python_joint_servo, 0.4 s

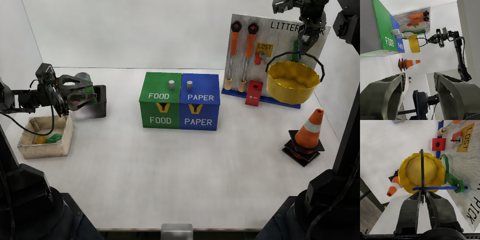R joints -9 21 -25 0 93 -80, 458 -355 281, -1 1 -100, 95 -31 -1, 6. L joints 29 27 32 -77 99 71, 350 250 219, 24 -97 0, -20 -5 98, 43. Camera -257 -6 697, 72 1 -70, 1 -100 0
right.servo_j([-0.163, 0.368, -0.430, 0.002, 1.623, -1.395])
right.gripper.move(0.006)
left.servo_j([0.515, 0.479, 0.562, -1.339, 1.724, 1.248])
left.gripper.move(0.043)

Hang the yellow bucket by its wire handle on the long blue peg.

right.servo_j([-0.163, 0.368, -0.427, -0.001, 1.620, -1.398])
right.gripper.move(0.021)
left.gripper.move(0.044)
